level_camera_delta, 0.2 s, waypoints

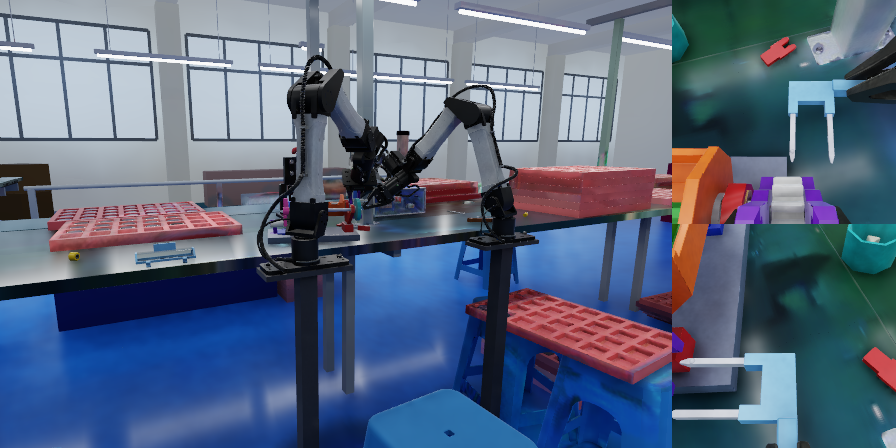R 102 205 1444, -81 57 -13, -13 4 99, 8. L 60 154 1343, -13 70 70, 99 1 17, 35. Camera 288, 0 18 98, 100 0 0

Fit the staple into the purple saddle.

R483477499504497511492 L500498499501500500465
